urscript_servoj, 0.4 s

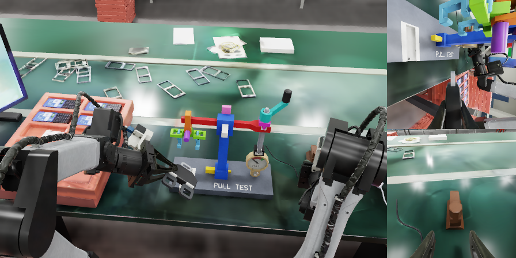R joints -20 116 31 65 -13 -5, 426 -315 47, 94 -10 -33, -10 -99 0, 44. L joints 0 74 38 -20 53 -30, 277 65 142, 33 -80 -50, 3 -52 86, 18. Camera -262 -45 730, 76 8 -64, 10 -99 0
servoj([-0.3560, 2.0190, 0.5368, 1.1338, -0.2351, -0.0861]) # right
rq_move(136) # right
servoj([-0.0071, 1.2911, 0.6599, -0.3492, 0.9320, -0.5281]) # left
rq_move(206) # left

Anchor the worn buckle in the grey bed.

servoj([-0.3560, 2.0211, 0.5369, 1.1357, -0.2351, -0.0838]) # right
rq_move(135) # right
servoj([0.0291, 1.4486, 0.7392, -0.4891, 1.0226, -0.7693]) # left
rq_move(255) # left
